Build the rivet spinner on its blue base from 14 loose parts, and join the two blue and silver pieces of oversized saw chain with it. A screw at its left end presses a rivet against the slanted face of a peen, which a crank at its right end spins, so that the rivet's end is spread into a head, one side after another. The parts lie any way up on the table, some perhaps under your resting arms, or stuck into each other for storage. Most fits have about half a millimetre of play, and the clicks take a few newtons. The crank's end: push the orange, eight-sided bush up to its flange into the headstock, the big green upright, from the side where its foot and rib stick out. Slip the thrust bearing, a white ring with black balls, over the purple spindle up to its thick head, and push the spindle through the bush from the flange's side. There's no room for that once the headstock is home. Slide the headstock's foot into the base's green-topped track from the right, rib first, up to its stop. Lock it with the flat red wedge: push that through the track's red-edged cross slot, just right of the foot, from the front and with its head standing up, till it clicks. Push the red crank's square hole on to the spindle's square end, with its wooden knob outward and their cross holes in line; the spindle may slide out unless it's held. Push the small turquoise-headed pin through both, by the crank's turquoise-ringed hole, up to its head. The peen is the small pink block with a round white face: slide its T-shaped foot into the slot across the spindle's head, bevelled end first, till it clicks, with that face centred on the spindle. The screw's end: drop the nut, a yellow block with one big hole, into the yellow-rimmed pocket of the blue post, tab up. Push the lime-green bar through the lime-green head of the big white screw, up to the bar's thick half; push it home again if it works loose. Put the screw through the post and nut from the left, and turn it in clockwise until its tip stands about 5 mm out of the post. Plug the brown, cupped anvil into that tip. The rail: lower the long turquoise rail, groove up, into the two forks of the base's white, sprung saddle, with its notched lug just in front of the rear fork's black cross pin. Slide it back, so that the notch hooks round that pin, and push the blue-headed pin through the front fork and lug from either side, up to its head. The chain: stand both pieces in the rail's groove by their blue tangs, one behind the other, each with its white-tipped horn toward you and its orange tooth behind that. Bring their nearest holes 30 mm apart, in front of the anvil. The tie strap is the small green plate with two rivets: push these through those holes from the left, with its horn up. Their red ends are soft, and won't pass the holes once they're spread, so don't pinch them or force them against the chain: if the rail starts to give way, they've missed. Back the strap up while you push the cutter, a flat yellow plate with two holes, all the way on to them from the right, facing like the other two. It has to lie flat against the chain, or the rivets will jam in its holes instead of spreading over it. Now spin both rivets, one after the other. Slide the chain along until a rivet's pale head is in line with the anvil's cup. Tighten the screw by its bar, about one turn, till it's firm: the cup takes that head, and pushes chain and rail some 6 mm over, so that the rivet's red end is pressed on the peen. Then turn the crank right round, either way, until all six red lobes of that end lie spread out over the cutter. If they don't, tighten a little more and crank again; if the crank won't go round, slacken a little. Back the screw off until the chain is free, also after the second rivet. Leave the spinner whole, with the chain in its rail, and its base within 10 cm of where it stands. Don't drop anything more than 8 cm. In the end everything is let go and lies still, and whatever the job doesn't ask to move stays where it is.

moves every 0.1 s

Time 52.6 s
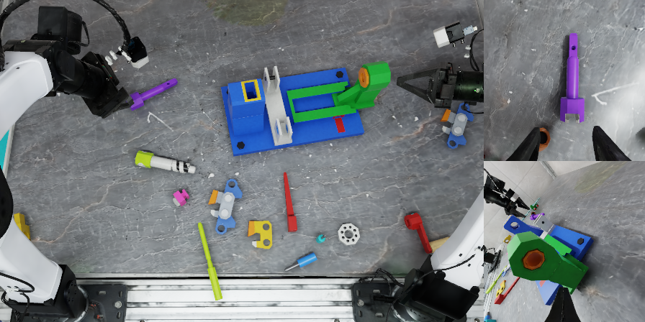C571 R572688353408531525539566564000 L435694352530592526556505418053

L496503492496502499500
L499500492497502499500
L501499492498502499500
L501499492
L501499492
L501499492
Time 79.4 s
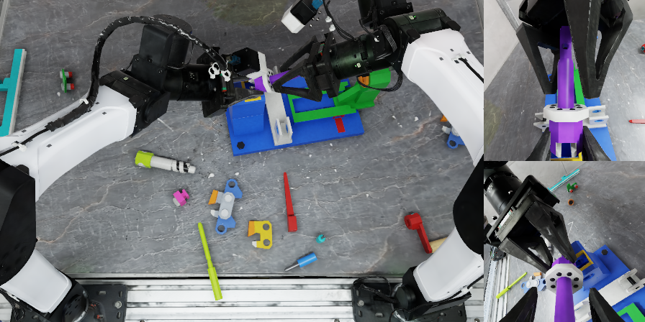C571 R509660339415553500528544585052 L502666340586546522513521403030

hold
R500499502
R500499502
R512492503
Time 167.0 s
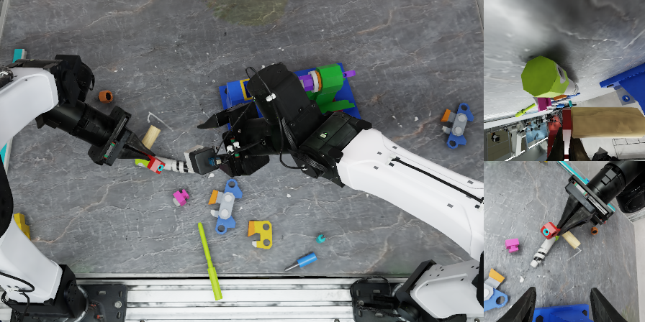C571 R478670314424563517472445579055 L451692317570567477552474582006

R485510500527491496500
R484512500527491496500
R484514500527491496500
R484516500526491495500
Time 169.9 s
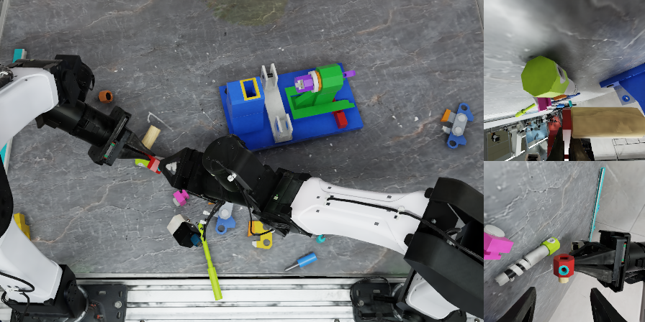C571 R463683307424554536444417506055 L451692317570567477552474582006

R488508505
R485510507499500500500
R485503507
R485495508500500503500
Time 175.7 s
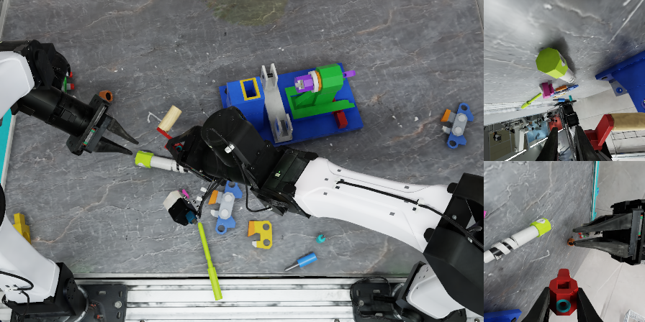C571 R465675316428557540444419516027 L444685319570568477552474581018

R527462510493505499490
R526461510493505500490
R529464510493506500490
R533469510492506499490
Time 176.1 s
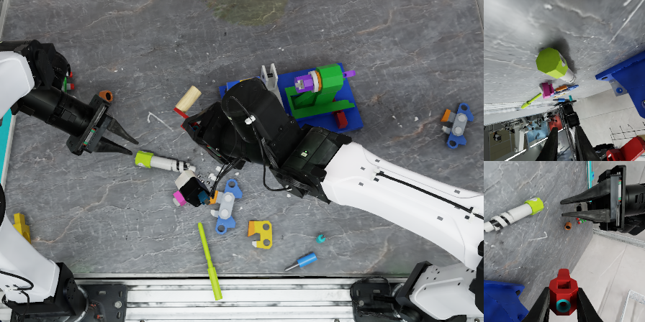C571 R474664320432559542446420524027 L444685319570568477552474581018

R535474510492506499490
R538482512491507499490 L507497501504503499482
R539488512491508499490 L515493501509507498482
R539492512491508499490 L520491502512509498495
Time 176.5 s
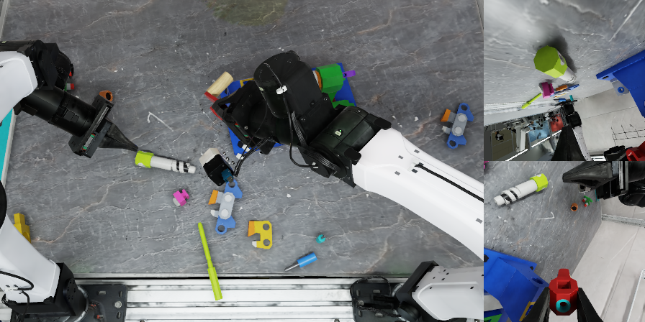C571 R487661326438564545447423536027 L446685318569568475554473579000

R538497512491508500490 L523487503516511497500
R537499512491507501490 L523484505519511496500
R536501512492507501490 L522481506521511496500
R536505511492507501490 L523481506521511495500
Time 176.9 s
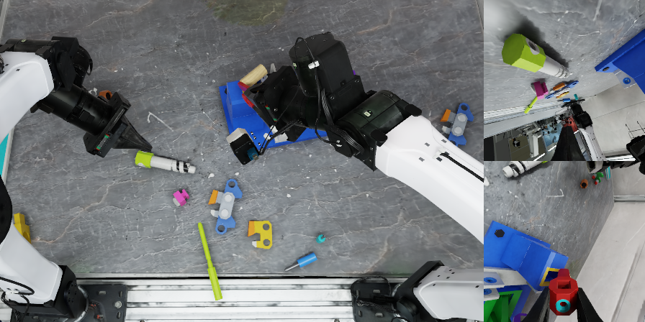C571 R499662332444568546451427548027 L453683318567570476563464569000

R536508510492507501490 L524482506521511495500
R536510508491506501490 L524483506520511495500
R537511508491506500490 L524483507521512495500
R539515508490507499490 L525482507521512495500
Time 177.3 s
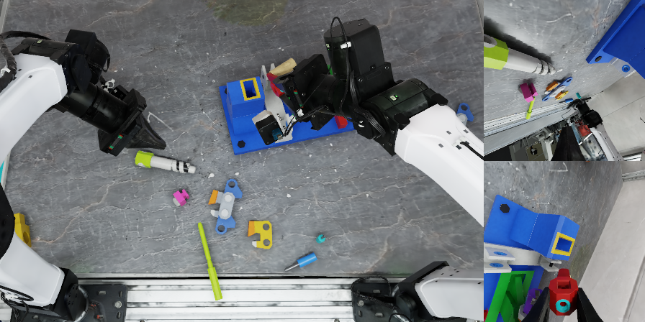C571 R512664338449571548457430557027 L460680318566571478569454556000

R537516507490506499490 L524482507521512494500
R536517508490505499490 L524482508522512494500
R535519509490505499490 L524483509523512494500
R533520510490505499490 L524483509523512494500
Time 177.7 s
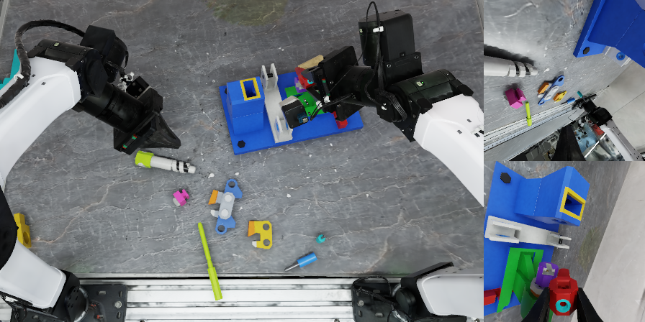C571 R524666343453573550463433564027 L467678318566572479573445541000

R536522510488506498490 L523484508523512496500
R540526509486507497490 L521486508523512497500
R542529507485508497490 L519487509523512498500
R543530505484508497490 L517488509523513499500
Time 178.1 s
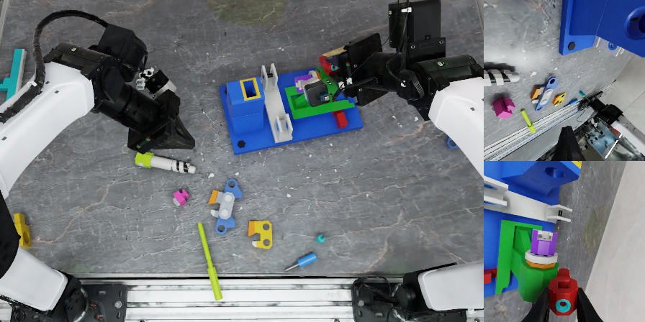C571 R536669351458574552470435570027 L473677317565574481576440526000

R540529502484507497490 L514489510522513500500
R536529500483506497490 L512488510522513500500
R525526495485504498490 L509489510519510500500
R522525496487504497490 L508490509518509500500
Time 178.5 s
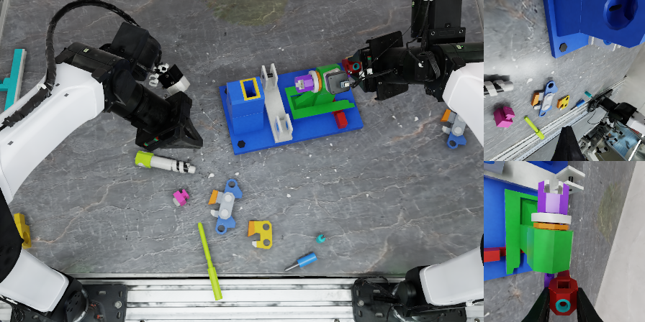C571 R546674353463580547476443578027 L476677317561577482579440511000

R518518498490503498490 L508490509516508500500
R517513500491503499490 L508489509516508499500
R517513500491503499490 L508488510515507499500
R515514499492502499490 L506490509514506498500
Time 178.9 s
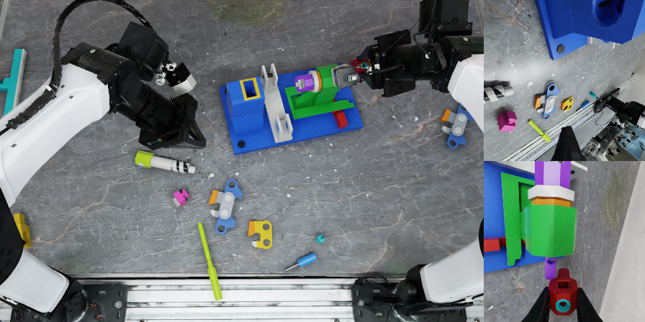C571 R551676355465582545479446582027 L477677317558580484581441502000

R512514497492501499490 L506490509513506498500
R510510498494501499490 L506490509513506498500
R510506501495501499490 L507490508513505498500
R510505502496501499490 L507489508512505498500
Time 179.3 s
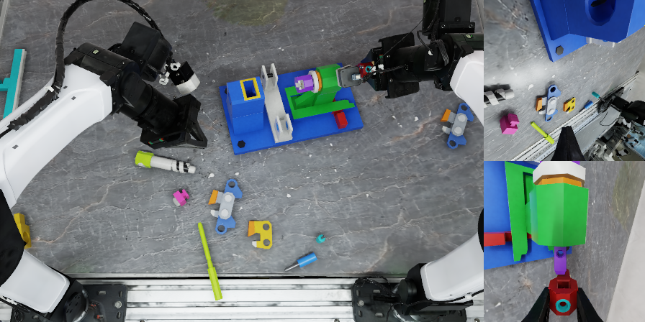C571 R554679355467584542481450585027 L478677317557581484581442497000

R509505502496501499490 L507489508512505498500
R506505500496500499490 L505489509511504498500
R504504498497499499490 L505489509510503497500
R503503498 L505489509509502497500
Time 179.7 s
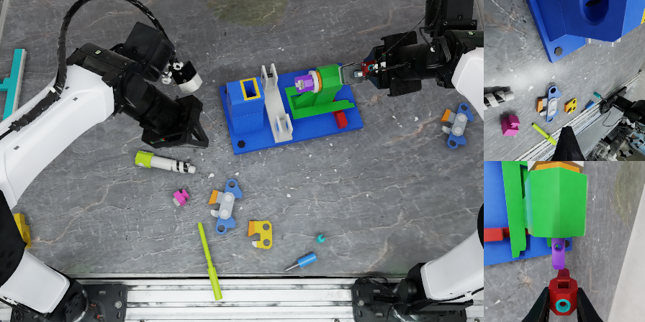C571 R555679356468585542482451585027 L478677318556581485582443495000

R503503498 L505489508509502497500
R502503498 L504489507508502497500
R502503499 L503491506507502497500
R501503499 L502494504504501498500
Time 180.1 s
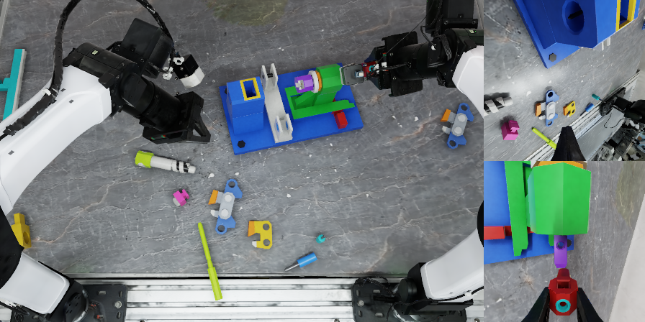C571 R555680356468586540481452586027 L479675319558581490580441489000

L501498502
hold
hold
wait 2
R491499499 L505501499505505502500
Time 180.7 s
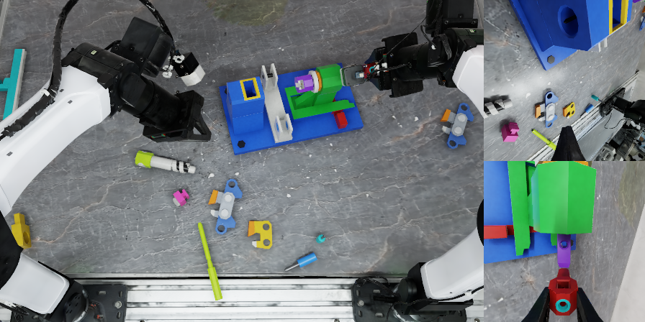C571 R556680355468586540481453586027 L479674320558581491580441488000

R483500497 L510502499511510505500
R485500497 L515503499516515506500
R488500498 L515504500518517507500
R494500498 L513505503519517507500
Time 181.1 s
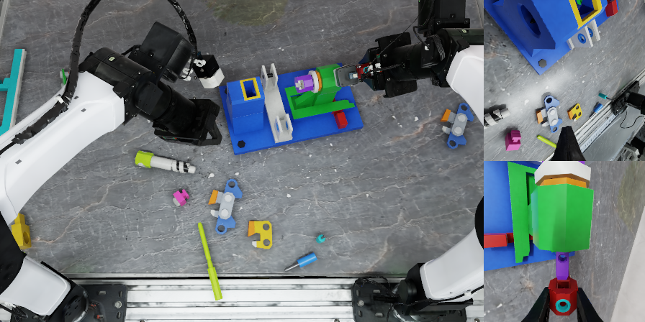C571 R553680355467586539480453586026 L485674318553584494579448468000

R498500499 L513506504520517508500
R497501498 L513507504520517508500
R497501498 L514508504520517508500
R497501498 L514509506520517508500
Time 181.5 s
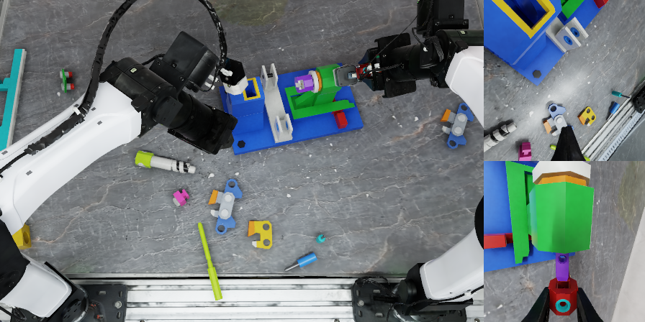C571 R553681355468586539481454586027 L490675317547588501574461444000

R498499498 L514509507520517508500
R499497499 L514510507520517508500
R500496500 L515511507520517508500
R500496500 L515512507520517509500
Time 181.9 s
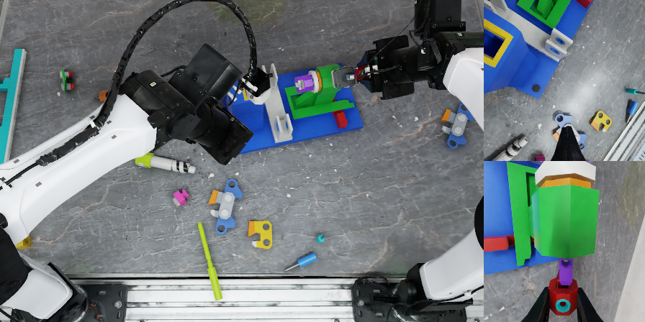C571 R552681355468586539481454587027 L495675316543590510563478425000

R500495500 L515513507520517509500
R499496500 L515515506520517509500
L515515506520517509500
L515517506519517510500
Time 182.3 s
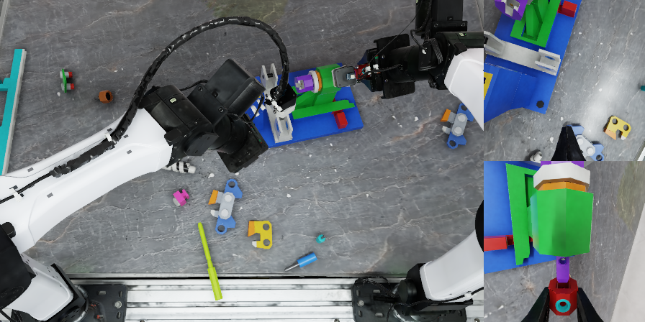C571 R552680355468586540481453586027 L501674316541589521548498412000

L514520505519517510500
L513522505519516511500
L513521504519516510500
L513519505519516510500
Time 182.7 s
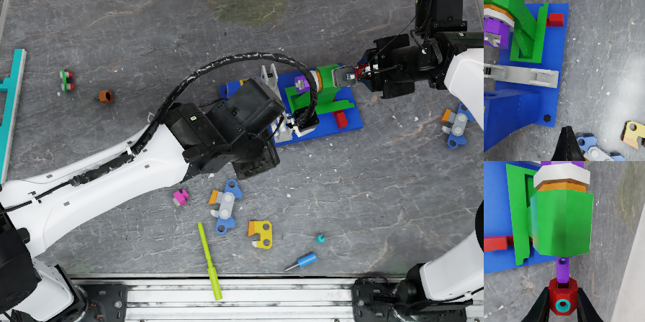C571 R552680355468586540481453586027 L506676316540587530531519407000

L514519505520517510500
L514519505520517510500
L514519505520517510500
L513518506520517510500
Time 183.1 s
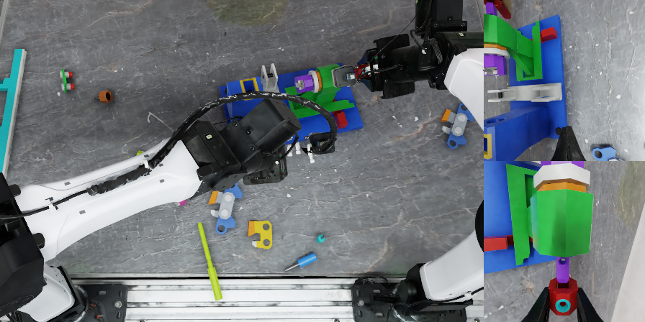C571 R552680355468586540481453586027 L511678315540583539511538408000

L512517508520517510500
L511516509520517509500
L510516509520517509500
L510516509520517509500
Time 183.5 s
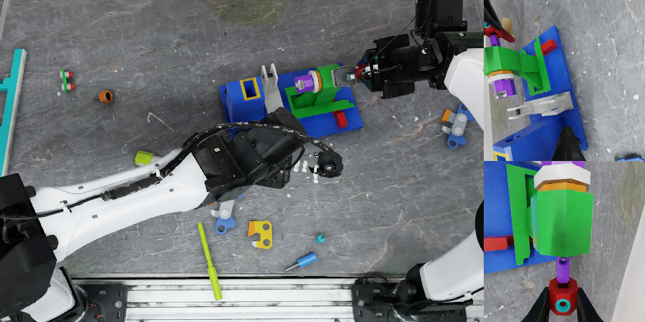C571 R552680355468586540481453586027 L514679317543577547492556417000

L510515509520517509500
L510514512521514509500
L509514515523511510500
L507513521525506510500
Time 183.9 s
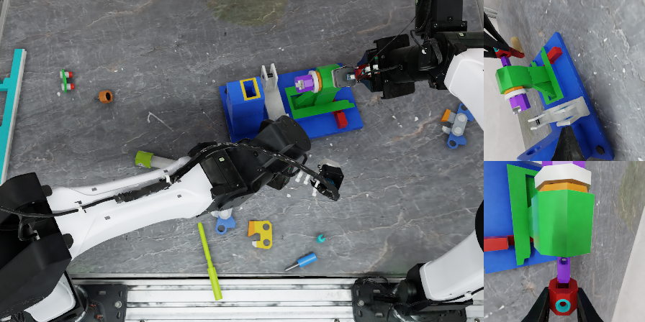C571 R552680354468586540481453586027 L517680320545570556475570433000

L504512525526502510500
L499509531527499510500
L495507535527498509500
L492505536526498508500
